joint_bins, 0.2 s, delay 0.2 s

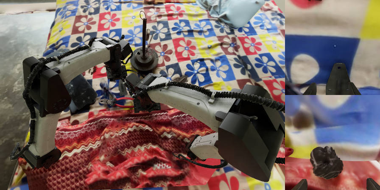R joints 45 99 62 -56 0 41, 201 -111 36, -3 -3 -100, 8 -100 3, 77. L joints -36 140 120 -72 -3 -48, 382 45 27, 1 5 -100, 21 -98 -5, 41. Camera 60 -72 577, 37 -3 -93, -4 -100 2

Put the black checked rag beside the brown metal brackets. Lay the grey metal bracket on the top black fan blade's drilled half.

128 129 128 128 128 129 206 128 128 122 134 128 128 110
